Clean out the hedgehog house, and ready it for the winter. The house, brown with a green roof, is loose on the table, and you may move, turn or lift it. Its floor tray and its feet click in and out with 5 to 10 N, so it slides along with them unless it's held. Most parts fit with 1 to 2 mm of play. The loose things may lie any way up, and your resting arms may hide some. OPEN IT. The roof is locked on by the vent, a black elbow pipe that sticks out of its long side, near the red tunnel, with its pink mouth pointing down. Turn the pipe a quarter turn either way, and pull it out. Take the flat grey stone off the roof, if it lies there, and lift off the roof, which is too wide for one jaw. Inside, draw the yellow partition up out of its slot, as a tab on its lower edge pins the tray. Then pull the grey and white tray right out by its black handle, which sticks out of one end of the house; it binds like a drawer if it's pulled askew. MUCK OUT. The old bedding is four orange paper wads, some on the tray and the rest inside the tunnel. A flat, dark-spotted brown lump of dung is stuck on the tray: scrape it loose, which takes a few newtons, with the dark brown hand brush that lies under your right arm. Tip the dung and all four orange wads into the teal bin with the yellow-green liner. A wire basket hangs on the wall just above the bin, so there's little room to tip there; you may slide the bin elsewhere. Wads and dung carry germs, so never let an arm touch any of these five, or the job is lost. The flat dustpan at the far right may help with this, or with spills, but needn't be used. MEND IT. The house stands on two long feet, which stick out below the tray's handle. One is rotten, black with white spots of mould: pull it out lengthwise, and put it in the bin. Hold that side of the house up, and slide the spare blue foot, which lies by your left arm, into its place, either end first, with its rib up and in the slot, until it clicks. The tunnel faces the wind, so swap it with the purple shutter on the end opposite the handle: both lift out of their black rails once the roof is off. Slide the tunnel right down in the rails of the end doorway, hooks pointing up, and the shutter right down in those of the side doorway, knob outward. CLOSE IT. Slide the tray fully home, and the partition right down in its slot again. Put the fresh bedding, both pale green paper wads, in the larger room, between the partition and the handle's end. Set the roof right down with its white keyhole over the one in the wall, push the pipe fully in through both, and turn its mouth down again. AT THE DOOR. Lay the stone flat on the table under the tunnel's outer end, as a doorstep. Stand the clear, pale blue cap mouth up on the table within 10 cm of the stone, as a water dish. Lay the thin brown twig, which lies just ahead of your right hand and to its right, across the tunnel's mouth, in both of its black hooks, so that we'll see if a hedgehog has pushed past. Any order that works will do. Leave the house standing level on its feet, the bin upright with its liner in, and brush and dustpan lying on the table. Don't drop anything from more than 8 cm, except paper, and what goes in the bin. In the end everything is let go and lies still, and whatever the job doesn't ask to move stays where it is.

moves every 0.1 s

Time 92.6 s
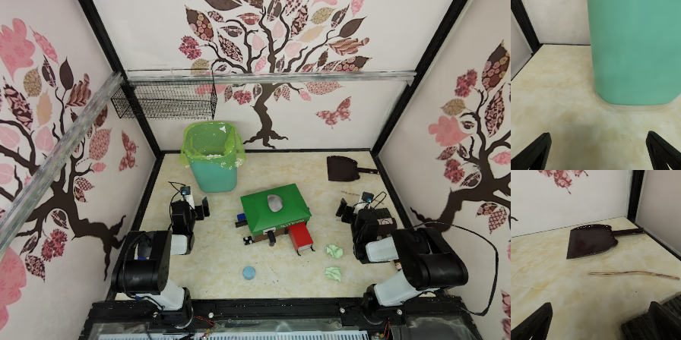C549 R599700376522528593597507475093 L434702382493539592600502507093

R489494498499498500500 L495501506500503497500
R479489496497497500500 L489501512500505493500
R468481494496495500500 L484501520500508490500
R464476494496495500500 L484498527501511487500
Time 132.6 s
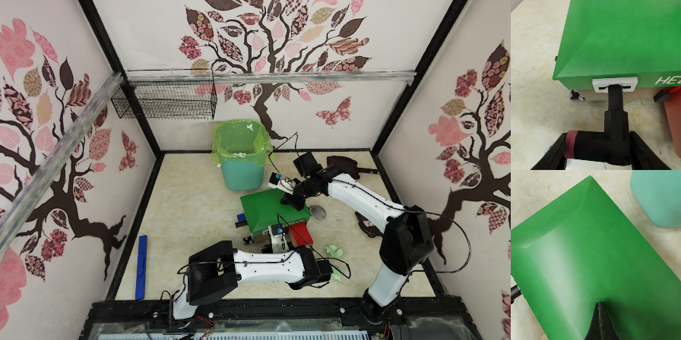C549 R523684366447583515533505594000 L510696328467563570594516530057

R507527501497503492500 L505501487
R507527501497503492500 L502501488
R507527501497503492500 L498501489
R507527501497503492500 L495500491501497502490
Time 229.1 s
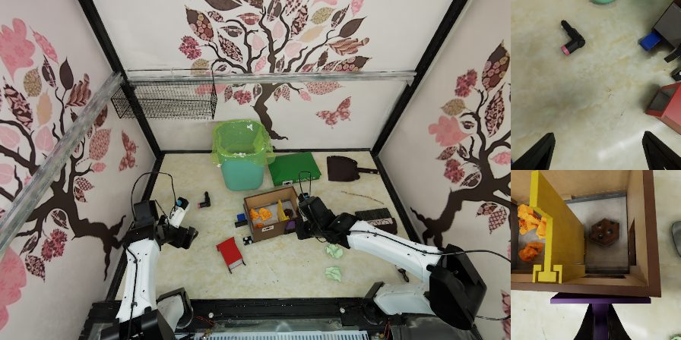C549 R538698348471584546595518527012 L436691344524582552591500458085

R499503501
hold
R503501502
R506501502
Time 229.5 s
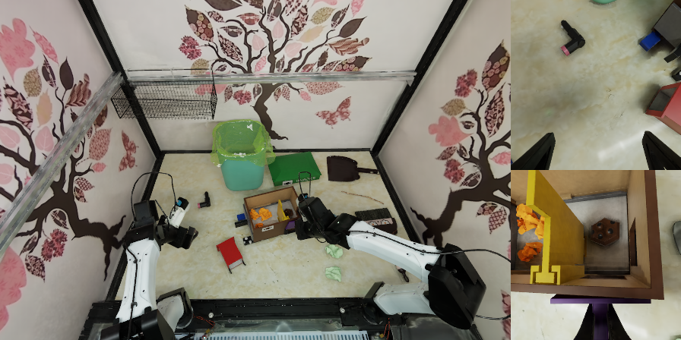C549 R538698348471584546595518527012 L436691344524582552591500458085

R507501502
R505501501
R502499500
R501498499
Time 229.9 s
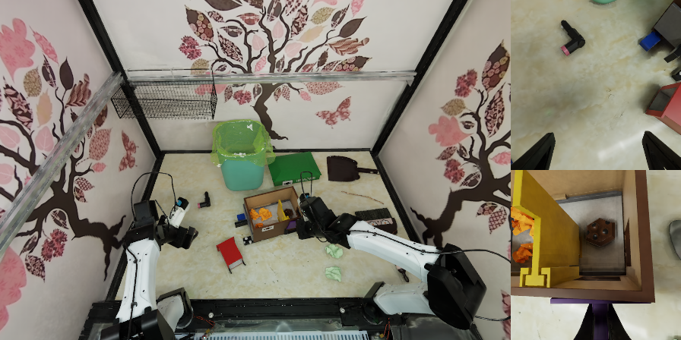C549 R539699349472584546595518526012 L436691344524582552591500458085

R501498499
R501498499
R501498499
R501498499
R501498499
R501498499
hold
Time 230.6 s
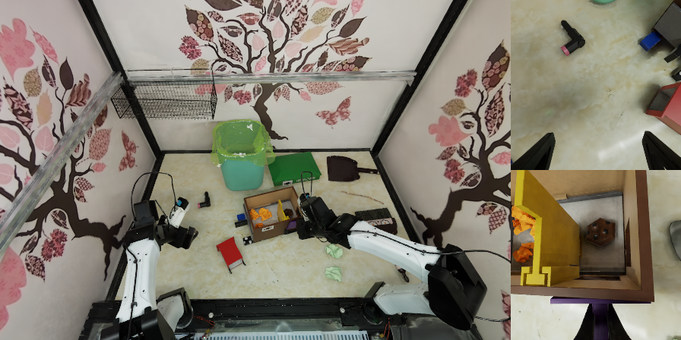C549 R539699349471584546595518527012 L436691344524582552591500458085

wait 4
R502502500500501496490
R503503500500501493490
R503504500501502491490
R503505501501502490490
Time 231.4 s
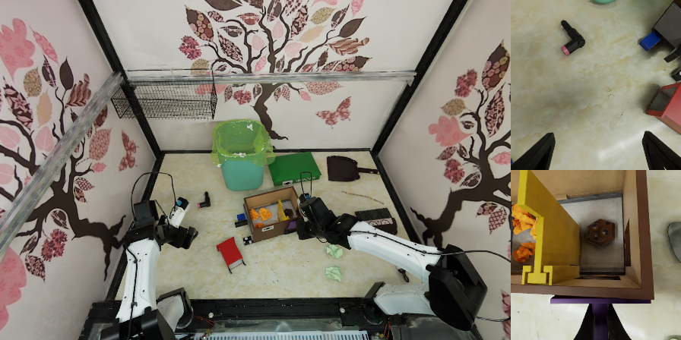C549 R539698348473584548595516527012 L436691344524582552591500458085

R502505502501502489490
R502505502500502489490
R502505502500502489490
R502504501501502489490
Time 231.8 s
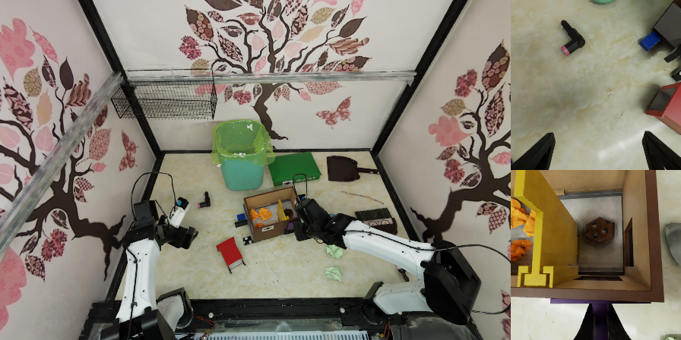C549 R539699348478585548596509528012 L436691344524582552591500458085

R501504501501502490490
R500504501500502491490
R498506500498502493490
R497507500497502495490
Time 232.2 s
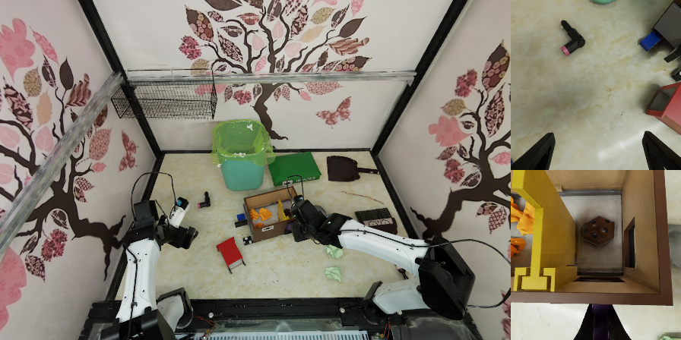C549 R538700348483585549596503528012 L436691344524582552591500458085

R497506500497501497490
R496507500498501498490
R496508500
R496508500
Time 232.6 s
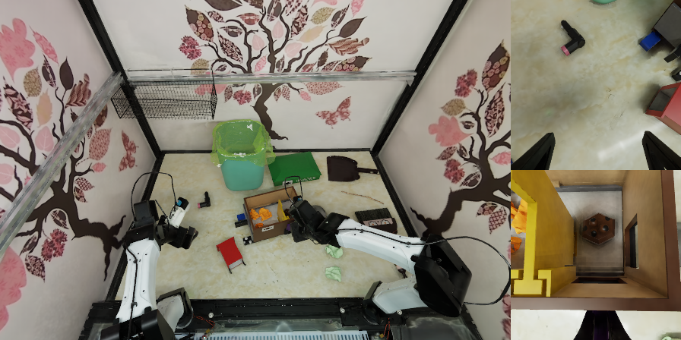C549 R538702349485586548596502527012 L436691344524582552591500458085

R497509500
R498511499498501499490
R499512498
R499512498
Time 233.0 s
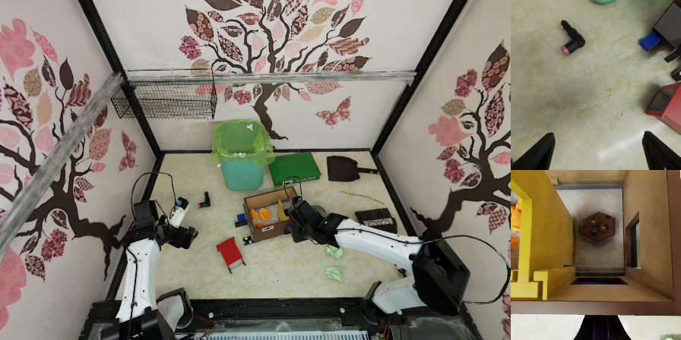C549 R538703349485587548596502527012 L436691344524582552591500458085

R499510499
R499509498
R499509498
R499509499
R499509498
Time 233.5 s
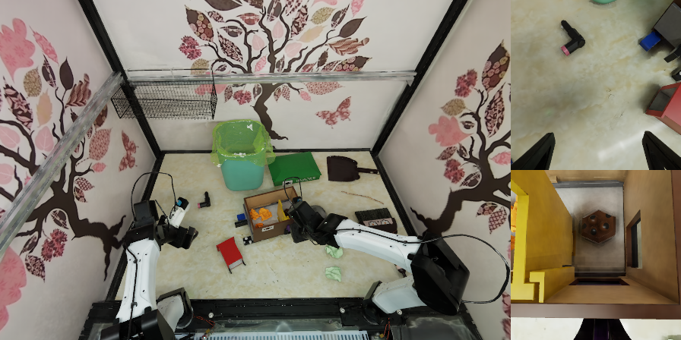C549 R538704349485587547596502527012 L436691344524582552591500458085

R499507499
R499504498
R499503498
R499503499
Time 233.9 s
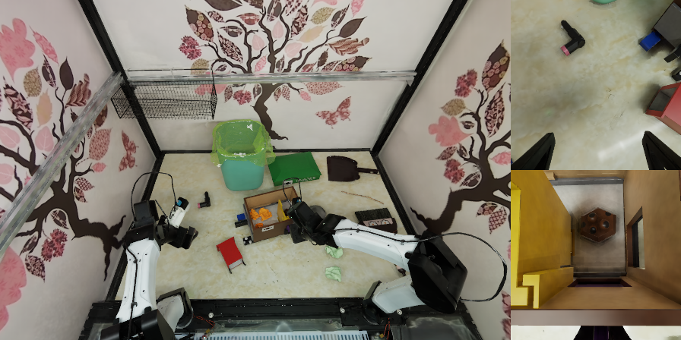C549 R538705349486587547596501526012 L436691344524582552591500458085

R499503499
R500503499
R500503499
R500501499
R500499499
R500499500499500500524
R500499500499500500524
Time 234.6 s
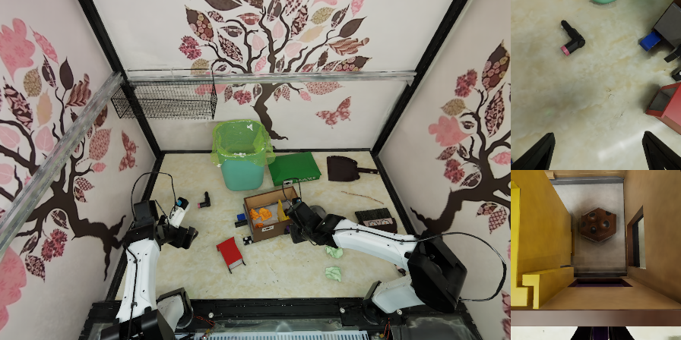C549 R538705348486587547596501526024 L436691344524582552591500458085

R500499500500500500519
R501495501
R501494501
R501494501
R503483496
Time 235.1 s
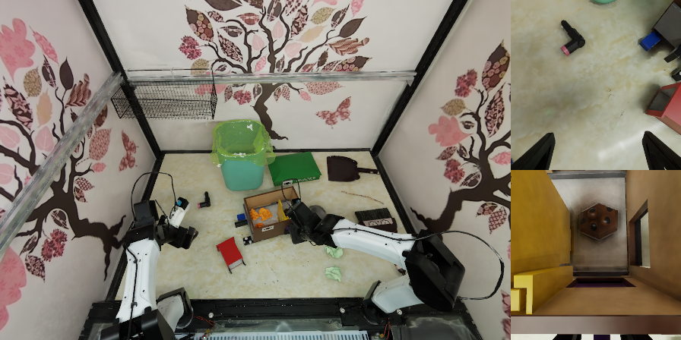C549 R538706348486588546596501526034 L436691344524582552591500458085

R504473491
R490462482500498500540
R474455478499496500540
R462464481499496499536
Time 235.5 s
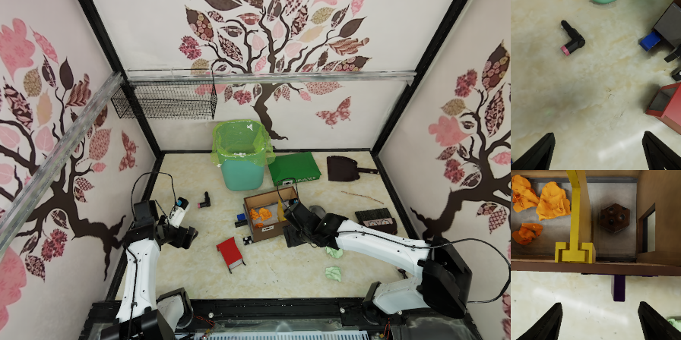C549 R532696342482588544595503532077 L436691344524582552591500458085

R463479484498497498515
R467496486497499495508
R479502492498500494500
R475498493499500496500
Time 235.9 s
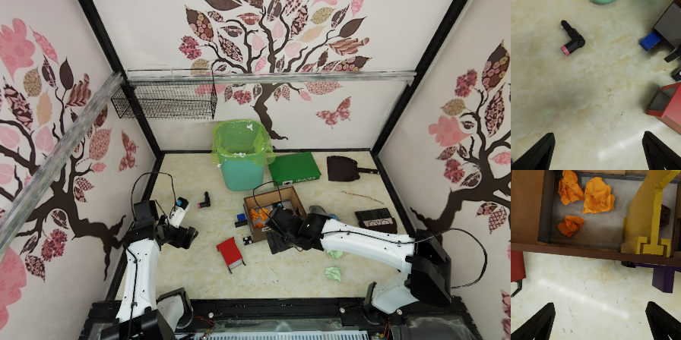C549 R521694336483590539593502537088 L436691344524582552591500458085

R470495494500500498500
R461495492500499498500
R471496495
R472497496501500498500
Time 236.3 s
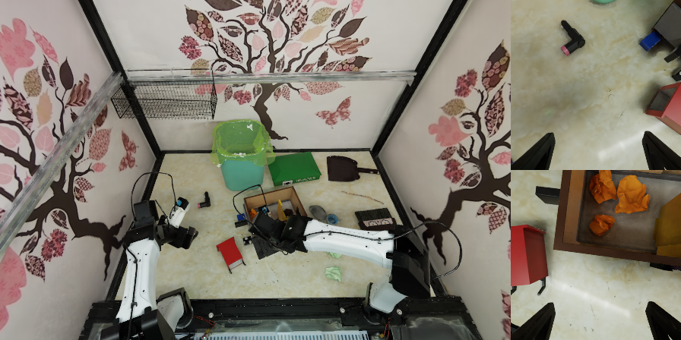C549 R510694332483591537592501540088 L436691344524582552591500458085

R470496496500500498500
R460496494500499498500
R469497495
R472498495500499498500
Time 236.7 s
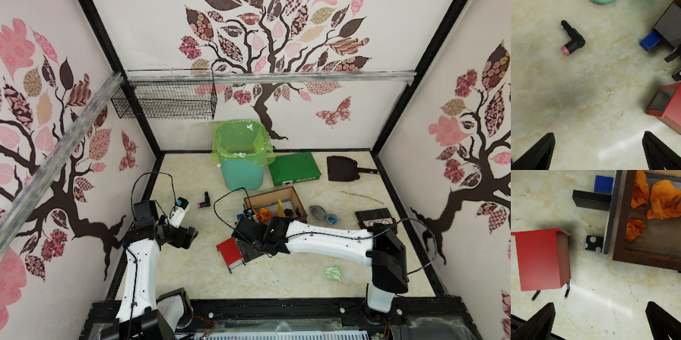C549 R499694330482592535591501542088 L436691344524582552591500458085

R470497496500498497500
R460496495500497498500
R470497495500497498500
R476502495499498498500
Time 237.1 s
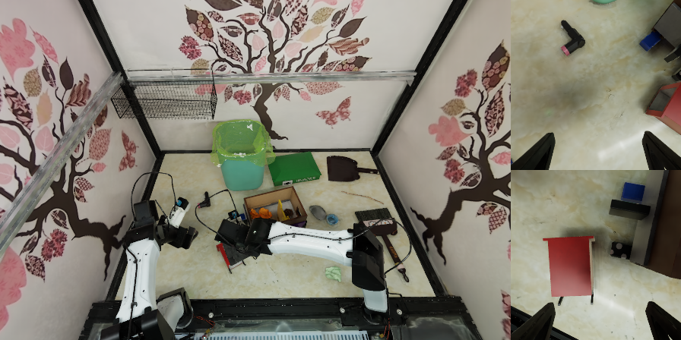C549 R487694328481592534589501546088 L436691344524582552591500458085

R480504496499498497500
R476504497499497498500
R477505495499497498500
R483505495498497498500
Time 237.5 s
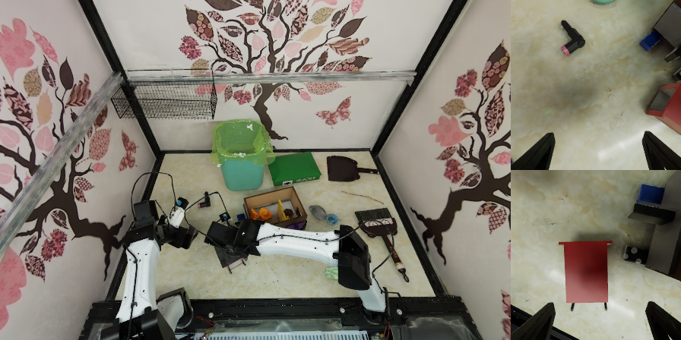C549 R481695327482593532588501548088 L436691344524582552591500458085

R488502497499498499500
R491504499
R493506500499498499500
R492508500
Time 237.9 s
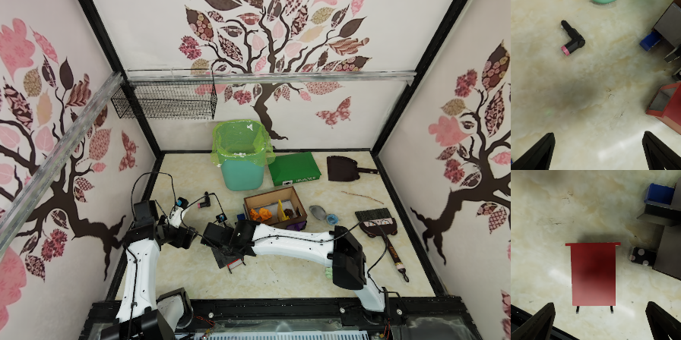C549 R479697326482593531588501548088 L436691344524582552591500458085

R491508500
R490508501
R489506501
R490503501
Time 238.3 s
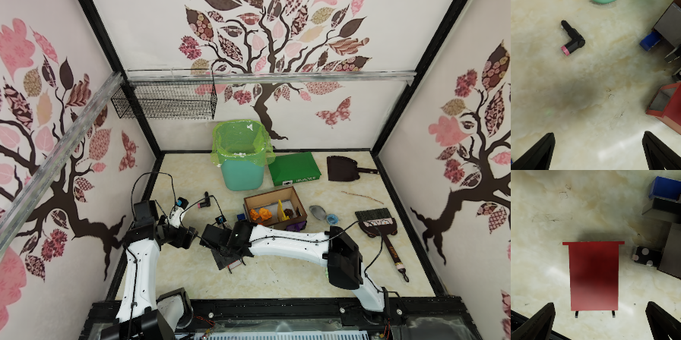C549 R478699326484594530588499548088 L436691344524582552591500458085

R490500501
R491498501
R491498501
R493499501
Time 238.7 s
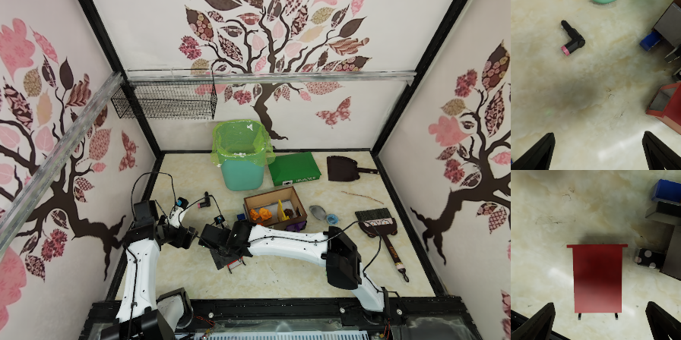C549 R477699326483594530587500549088 L436691344524582552591500458085

R495501501
R498501500
hold
hold
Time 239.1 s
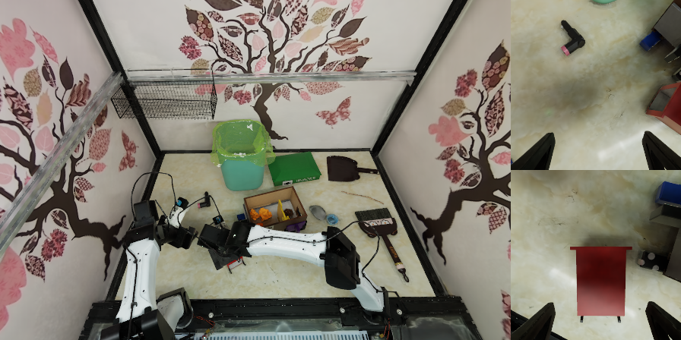C549 R476700326482594530587501549088 L436691344524582552591500458085

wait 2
R499509504
R497518507
R498519506501501500500
R501525507
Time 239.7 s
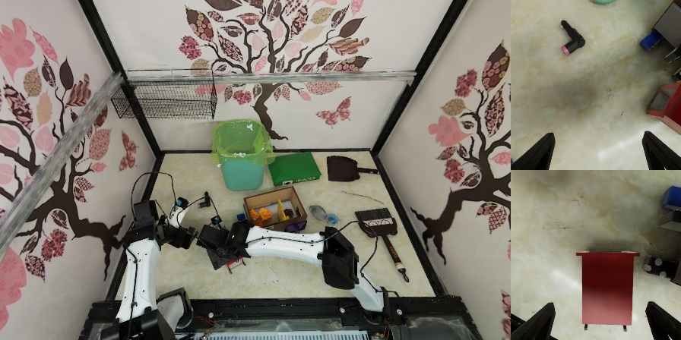C549 R474701327480593531587502550088 L436691344524582552591500458085

R503527507
R503526508
R503524507
R505520507
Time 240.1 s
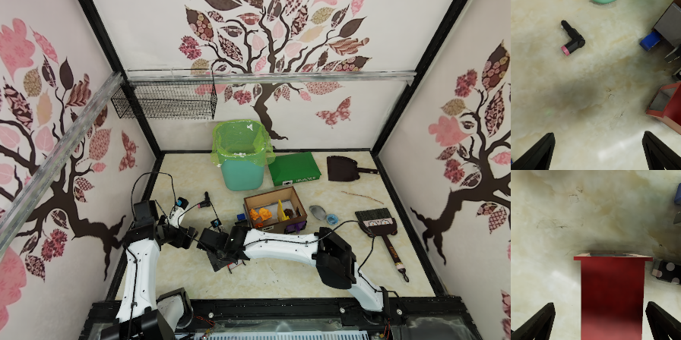C549 R473707327480593531586502550088 L436691344524582552591500458085

R505517507
R506517507
R506518507500502498500
R507520506500502497500
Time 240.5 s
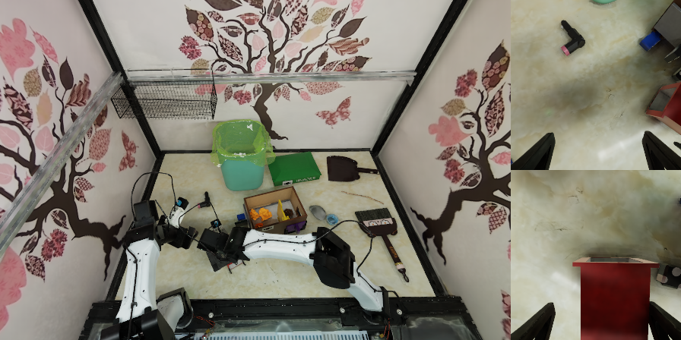C549 R472709328479593531586503550088 L436691344524582552591500458085

R507520506500502497500
R508516506500502497500
R509513505500502497500
R509511505500502497500
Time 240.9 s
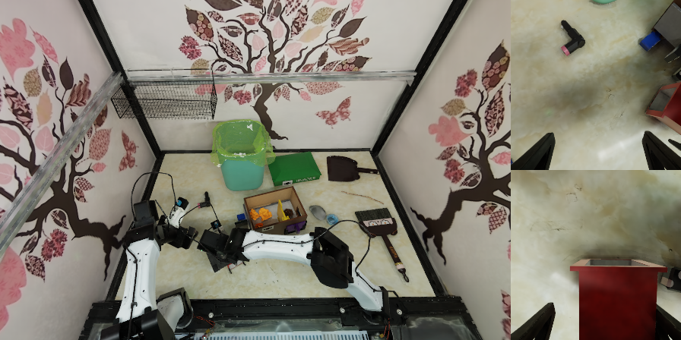C549 R472711328479593532586503550088 L436691344524582552591500458085

R509510505500501497500
R509510505500502497500
R510510505500502497500
R508508504500501497500
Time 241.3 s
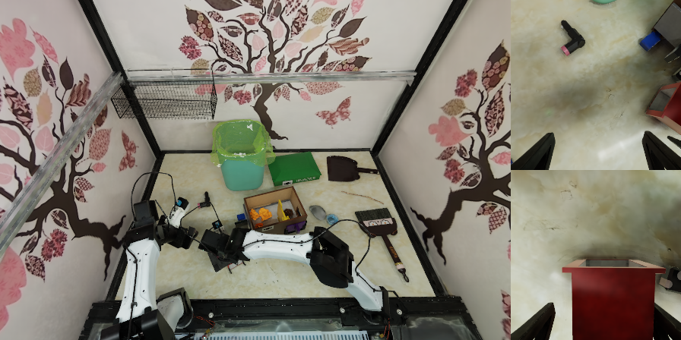C549 R473713329480593531587502550088 L436691344524582552591500458085

R505505503
R502502501
hold
hold
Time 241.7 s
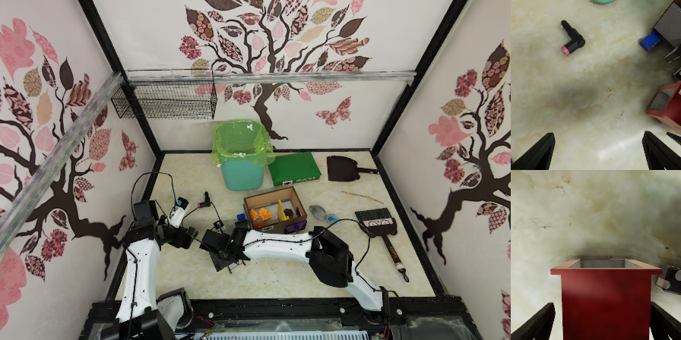C549 R474714329481593531587501549088 L436691344524582552591500458085

hold
hold
hold
R500499501500500500460
R500500501500500500460
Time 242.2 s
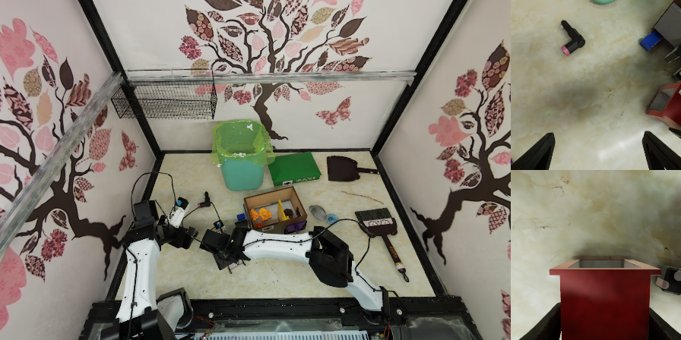C549 R474714330482593532587500549065 L436691344524582552591500458085

R500499500500501500460
R500499500500500500460
R500500500500500500460
R500499500500501500460
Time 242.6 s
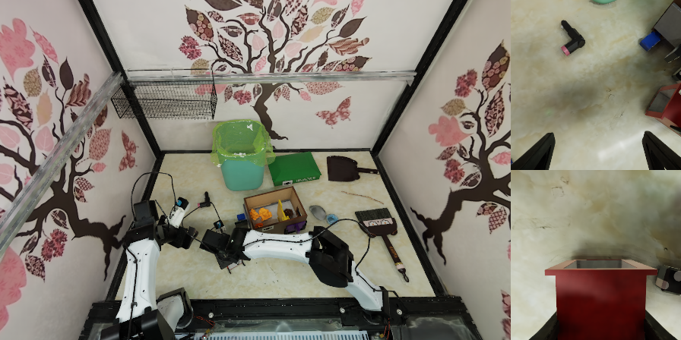C549 R474714330482593532587500549060 L436691344524582552591500458085

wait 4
R501487499499499500490
R503475498
R511465492496493499490
R518457485493488499490
R519455483492486500490
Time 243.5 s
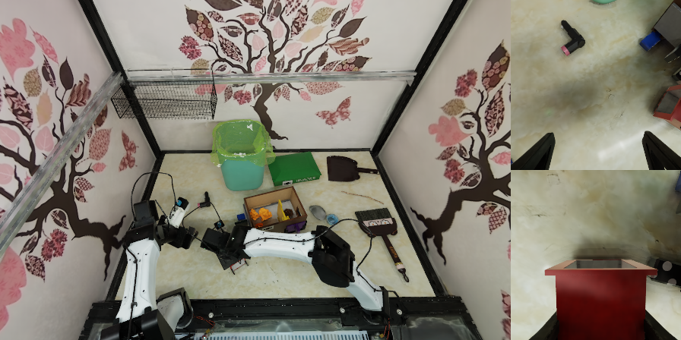C549 R477710328485595528585498553060 L436691344524582552591500458085

R526453481491483502490
R534459478489481501490
R534471479489482499490
R535474481489481500490 L504500501500502500500
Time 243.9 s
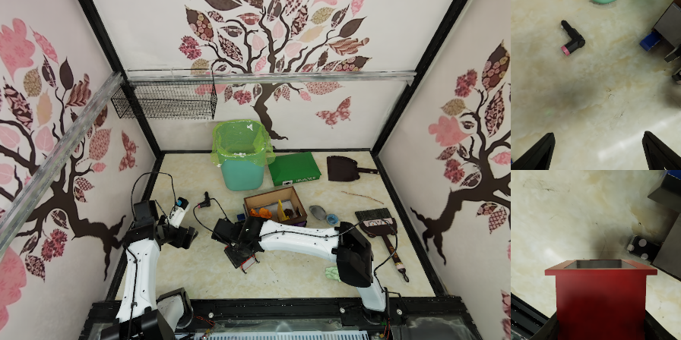C549 R486701325483597518577501564060 L436691344524582552591500458085

R537476483489481500490 L509500503500505500500
R542476483489480500490 L512500504500507500500
R543472487490481502490 L518501506500511500500
R543473489491481503490 L522501508500513500500
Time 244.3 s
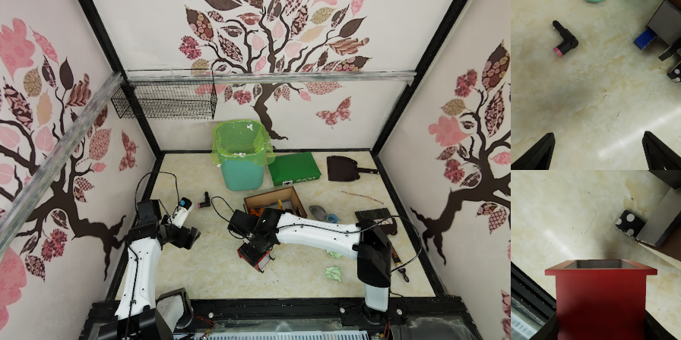C549 R499696323484598507567506574060 L439692344527583549588499453085

R545475490491482502490 L525499510501516500500
R533480489492485502490 L519496510503512500500
R534482491493486502490 L520495512504513500500
R537484491493485502490 L525496512504515499500
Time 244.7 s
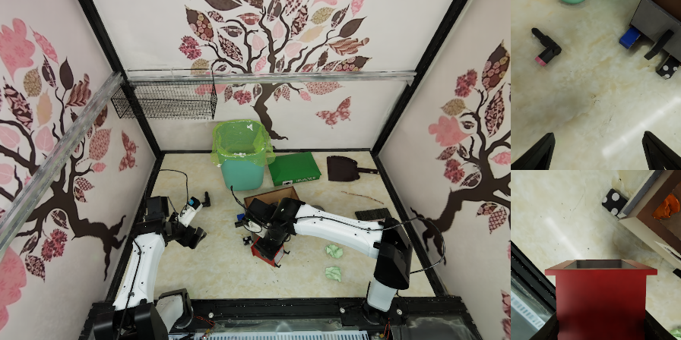C549 R510692325484599501559509580060 L445693345532584545582499443085

R544483492492485502490 L530497513503518499500
R535483493494488503490 L524496511503514499500
R534483493494487504490 L523495511504514499500
R536486492494487503490 L525494512504515498500
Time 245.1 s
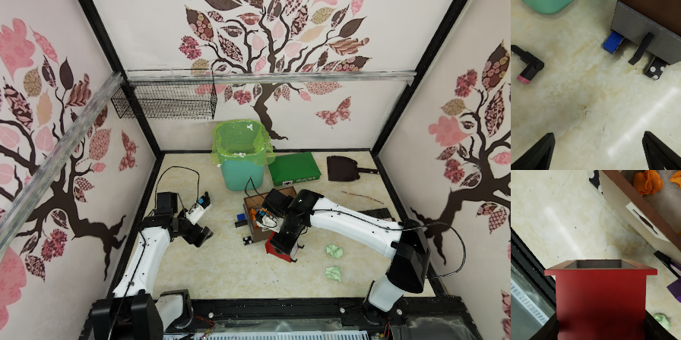C549 R522689327484599497552511585060 L451694347537584540574499433085

R543486493493486503490 L530495513503517498500
R535487493494488503490 L524495511503514498500
R534488493495487504490 L524494509503514498460
R535490493494486504490 L525494509503515498460
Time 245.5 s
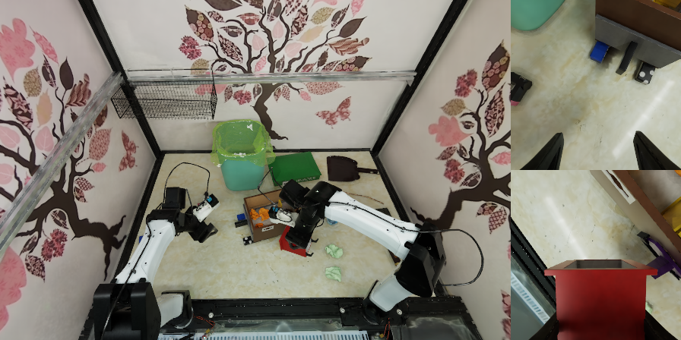C549 R533686330484599493546513588060 L457694350542584535565500424058

R541491494494486504490 L529494510503518498475
R533491494495488504490 L524495508502515498495
R530492495495486505490 L524496507502515498500
R530493498495484506490 L525496506502516498500
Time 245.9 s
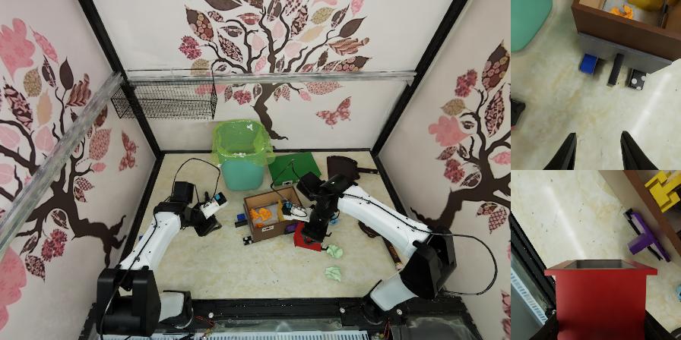C549 R545685334485598491539515591060 L463694352546583530554500416043

R536494502495484506490 L529497506501518498500
R528495499496486506490 L524497504501515498500
R521495503496484507490 L524499502501514498500
R518496508496481509490 L525501501500515498500
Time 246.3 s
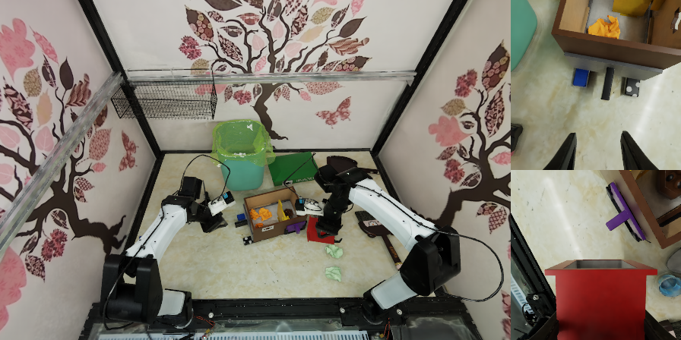C549 R556685339484598489530516594060 L469694354550583525543502410043

R521497517496481510490 L528503502500516498500
R515495514497484509490 L523502502500513497500
R507494516498482511490 L519503500500510497500
R501493520499480512490 L517504501500509497500
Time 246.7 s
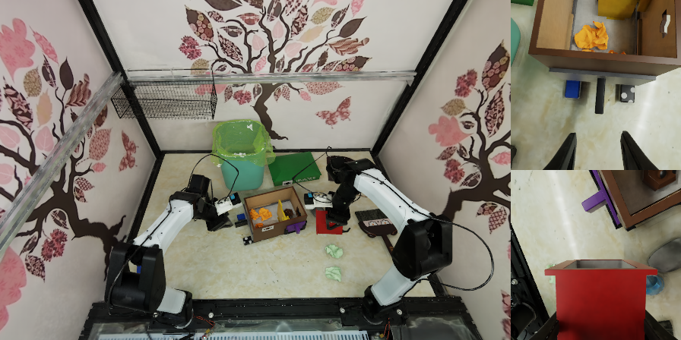C549 R563687348481597486517517597060 L474696355552583519534501406043

R500494526499480514490 L519506502501508497500
R497498530499480515490 L516504502501507497500
R491499528499479515490 L512500501501505497500
R487498525499480515490 L509499500500504497500
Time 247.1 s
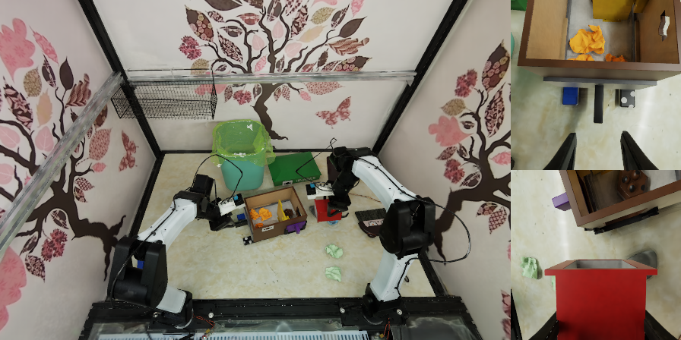C549 R565689362476596485500516599060 L476697355552583518530502405043

R484499518499482515490 L508499499500504497500
R483498510497484514490 L508499499500504497500
R484498505496487513490 L508499499500503497500
R484497502496490512490 L507499500500503498500
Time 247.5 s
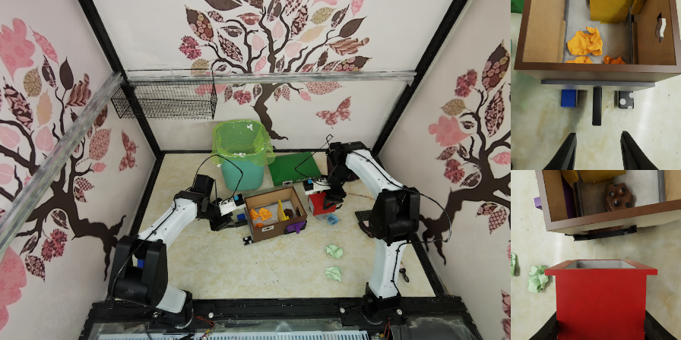C549 R562692370472594482484513598060 L477697355554583517529501404043

R486496499496492511490 L505499500
R488494496496494510490 L503499501
R488495494495495509490
R487496491493496508490
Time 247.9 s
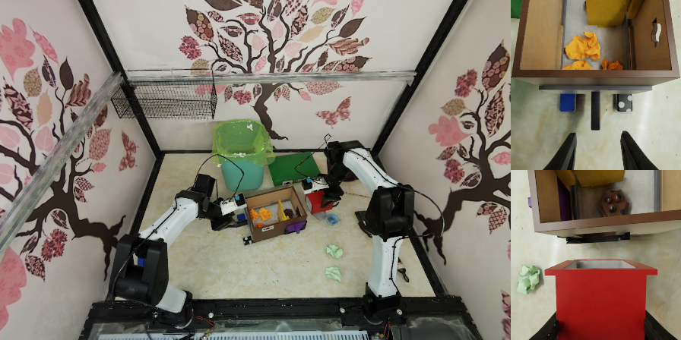C549 R561693373469593481478512597060 L478697355555582516527501404043

R487498489492496508490
R486499488492496508490
R488497488493497508490
R488494488494498507490
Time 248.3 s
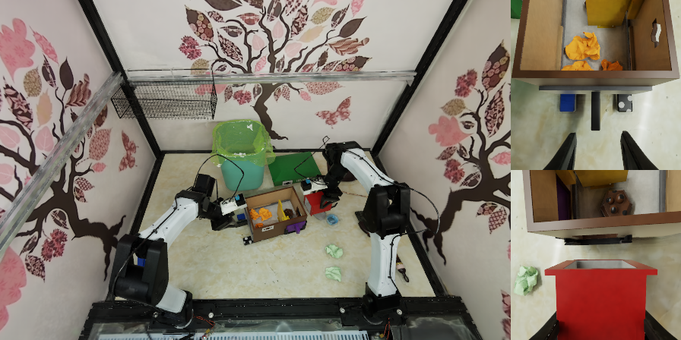C549 R560696373468592478476514596060 L479697355555582516527501404043

R489492488494499507490
R489491488494499507490
R490491489494499507490
R490491489494499506490
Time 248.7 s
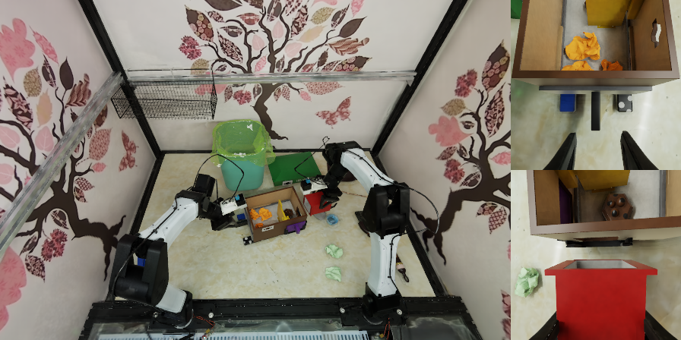C549 R560695372467591477475515596060 L479697355555582516527501404043

R491492490495499505490
R493495491496499504490
R496497494498500502490
R498499497
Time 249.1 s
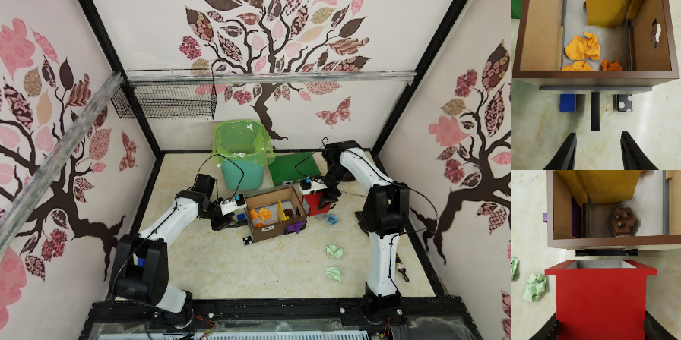C549 R558694370463589473474518595060 L479697355555582516527501404043

hold
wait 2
R498501499
R496502498
R495503498
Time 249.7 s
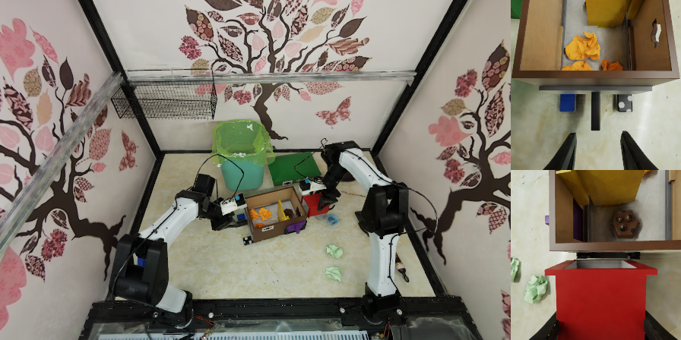C549 R557694369463589472473519594060 L479697355555582516527501404043

R494503499
R493502500
R495500502503501500490
R497498503503502500490
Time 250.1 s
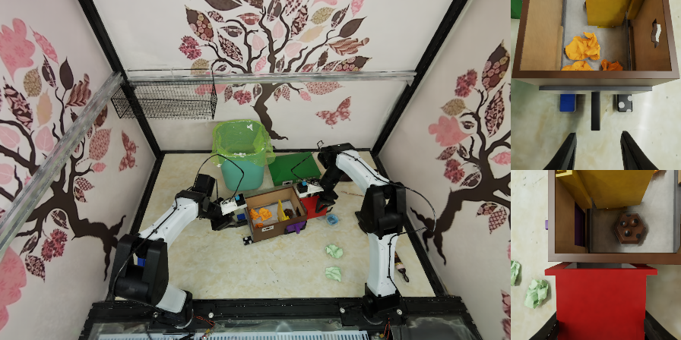C549 R555696368464589470473520594060 L479697355555582516527501404043

R499496504504502500490
R499496504504502500490
R499496504504502501490
R499495504504501501490
